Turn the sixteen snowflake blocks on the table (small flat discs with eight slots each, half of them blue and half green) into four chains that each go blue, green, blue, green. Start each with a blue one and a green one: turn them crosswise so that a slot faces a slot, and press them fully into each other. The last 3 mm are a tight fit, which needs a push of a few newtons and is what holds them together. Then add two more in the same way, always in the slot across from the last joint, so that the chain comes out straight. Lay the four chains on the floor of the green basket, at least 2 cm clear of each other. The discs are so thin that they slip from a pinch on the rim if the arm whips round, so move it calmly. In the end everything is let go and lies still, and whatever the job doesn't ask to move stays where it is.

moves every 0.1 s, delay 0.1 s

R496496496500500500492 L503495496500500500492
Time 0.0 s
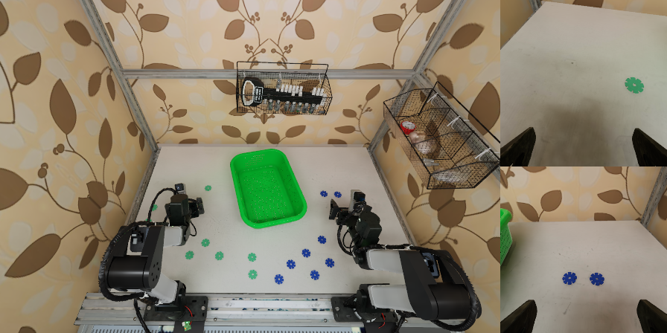C550 R588695367502526597600502497094 L429707375483555582598500521095

R492492492500500500492 L505489493499500500492
R482491482495502502484 L512487483495496497484
R475494474490504503484 L517485475491492494484
R483503477489505503484 L512491479491491494484
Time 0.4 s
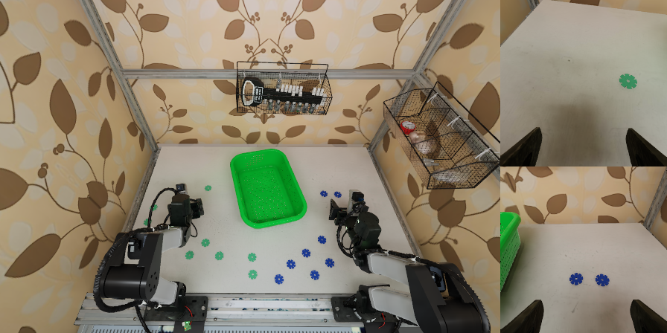C550 R583690364500525597600503500078 L433705372484557580598499520079

R488514476482509503484 L509496477487488493484
R488519474477512503484 L509500474485486492484
R487512477481510503488 L507498477487487494487
R489508474482512503494 L510496475487487493494
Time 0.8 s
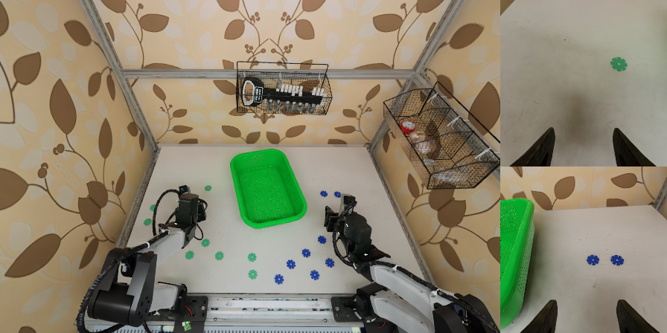C550 R574691357499538592600507499054 L439704365484568572596494527055

R490514470479514503500 L509499471485485492500
R491512474482512502500 L508498475488487494500
R491510473482513502500 L509498473487486493500
R491513470480514502500 L510499470485485493500
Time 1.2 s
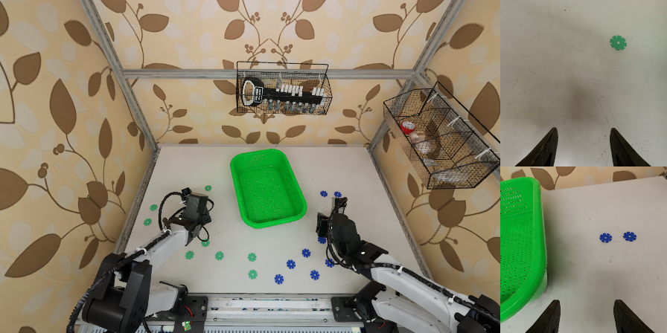C550 R566693350501553585599511492051 L444704358483578560593491537052

R492510474483512501500 L508497475488487495500
R491509472483512502500 L509498473487486494500
R491510469481514502500 L509502468484485494500
R492508473485511500500 L508501473486487495500
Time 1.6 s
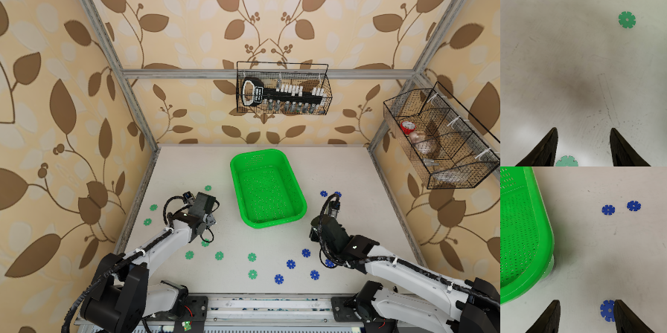C550 R558696341504570571597513482051 L449704350484587547587489549052

R489508471484511501500 L511502471485487494500
R489510468482512501500 L513505467483487492500
R490508473484510501500 L512504471485489493500
R487509471482510502500 L514505469483488492500
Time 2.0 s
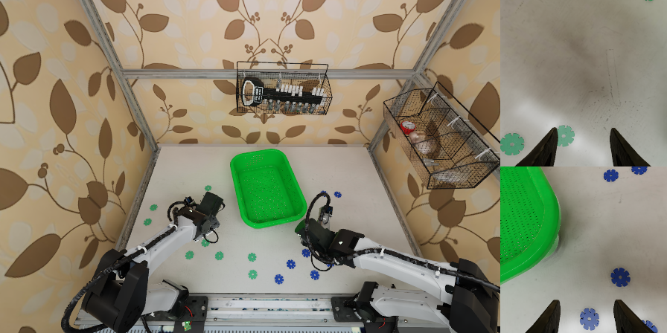C550 R552697335506579561596513474051 L453705344486592536581490557052

R486511467480510503500 L516505467482487492500
R488509471483508502500 L514504471484489493500
R485510468481508502500 L514505469483489492500
R484511465480508502500 L515506466482487492500
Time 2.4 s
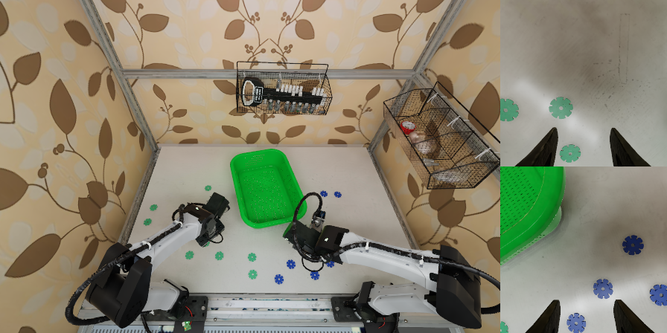C550 R545700328506588547593513465051 L458707338491597523575491566052

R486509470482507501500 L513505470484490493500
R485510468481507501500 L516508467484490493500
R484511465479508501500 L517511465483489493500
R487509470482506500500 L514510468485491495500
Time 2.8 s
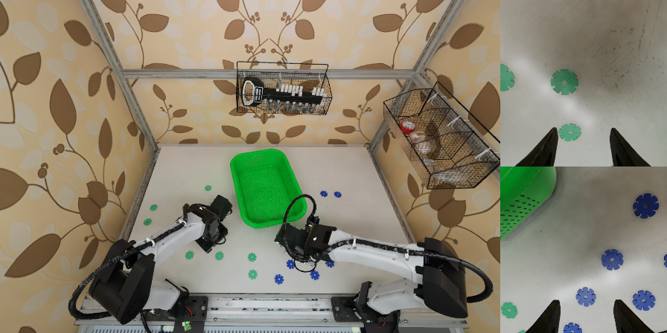C550 R537703320503595532590511457051 L463709331498599512568493573052

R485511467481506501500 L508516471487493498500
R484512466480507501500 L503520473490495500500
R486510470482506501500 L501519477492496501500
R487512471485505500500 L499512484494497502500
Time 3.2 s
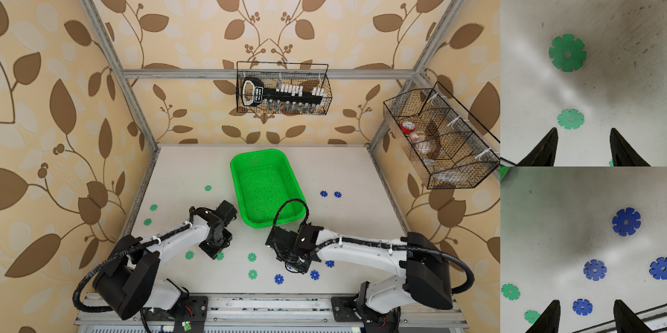C550 R529706313499599516587509451051 L468713325502600504564496577052

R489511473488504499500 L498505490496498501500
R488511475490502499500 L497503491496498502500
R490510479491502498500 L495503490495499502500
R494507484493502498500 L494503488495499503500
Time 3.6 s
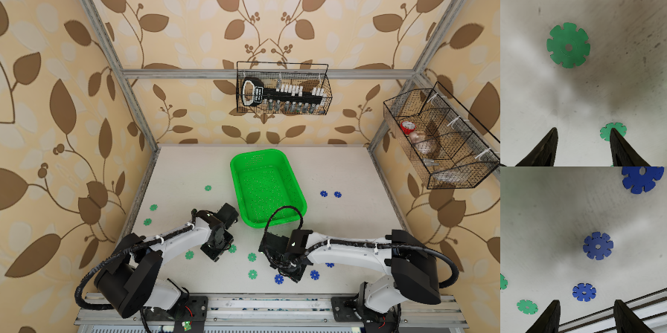C550 R524710306498600505585505447051 L469715325503600504563495578052

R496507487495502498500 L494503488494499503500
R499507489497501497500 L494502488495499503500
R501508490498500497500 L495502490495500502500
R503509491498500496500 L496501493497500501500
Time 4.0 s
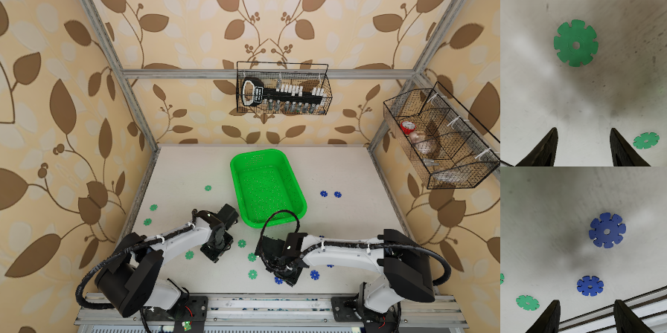C550 R521712304495600502584505446051 L468715323502600502562498578052

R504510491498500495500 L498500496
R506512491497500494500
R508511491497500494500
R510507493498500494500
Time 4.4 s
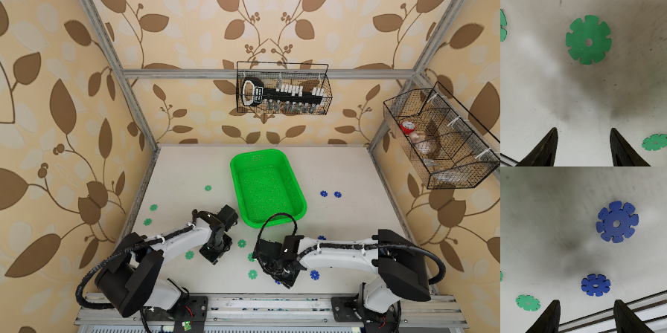C550 R519714303495600502583506445051 L467716322501600499562500578052

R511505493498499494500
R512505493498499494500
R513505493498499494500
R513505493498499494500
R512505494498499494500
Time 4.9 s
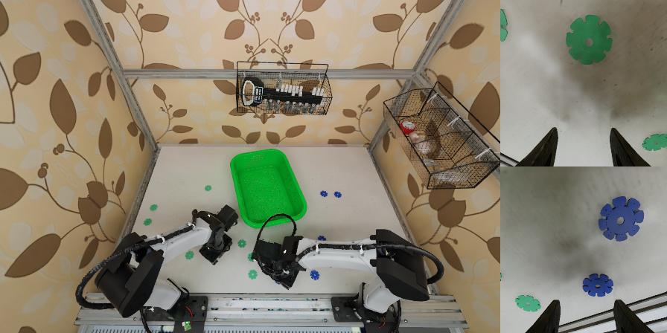C550 R518714302494600502583506445051 L467716322501600499562500578052

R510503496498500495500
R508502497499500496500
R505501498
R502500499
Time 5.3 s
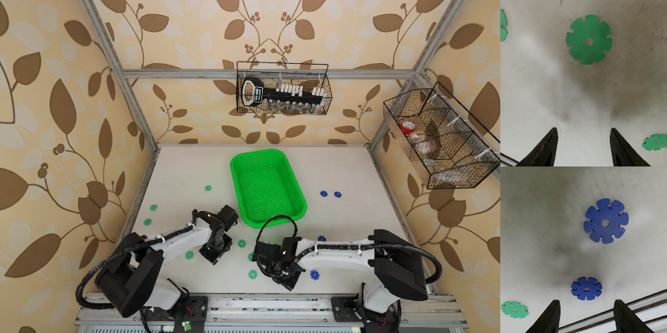C550 R521715301499600501584501446051 L467716322501600499562500578052

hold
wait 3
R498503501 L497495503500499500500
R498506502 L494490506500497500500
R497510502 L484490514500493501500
